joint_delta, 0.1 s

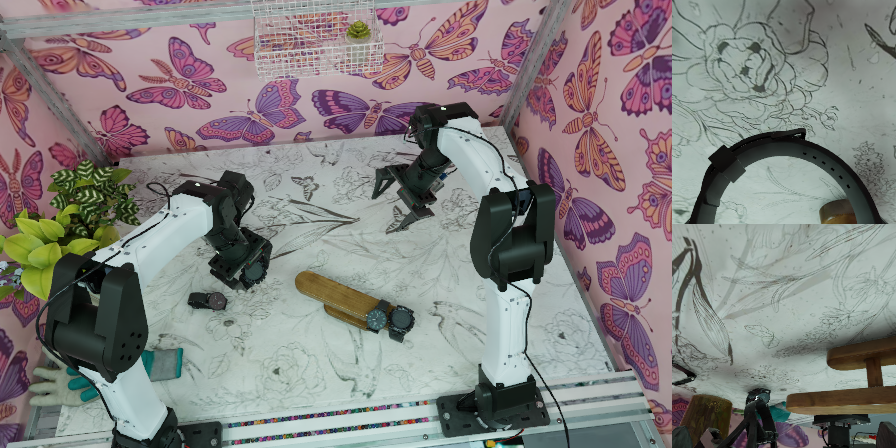R joints 7 124 113 -84 -33 67, 389 -164 146, -14 52 -84, -89 -44 -13, 89. L joints -24 108 82 -65 13 -70, 300 133 91, -11 -20 -97, 73 -68 5, 70. Camera -87 -17 865, 54 -4 -84, -10 -99 -2

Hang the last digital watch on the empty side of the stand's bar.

R500500500500500500501 L547646650392675472496
